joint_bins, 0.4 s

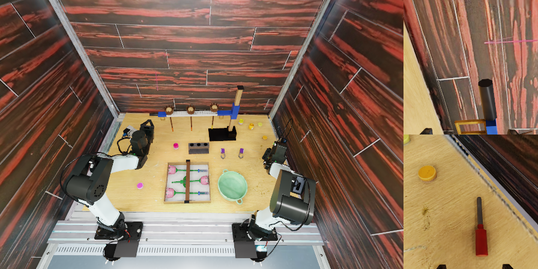R joints -21 87 39 11 9 8, 370 -473 94, 67 -43 -61, -54 -84 0, 40. L joints -15 100 45 50 -18 -80, 485 231 194, 99 5 -9, 9 -20 98, 54. Camera -112 -47 859, 63 -2 -78, 0 -100 2

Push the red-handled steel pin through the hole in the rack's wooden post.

128 128 128 128 128 128 112 124 135 135 135 124 113 151
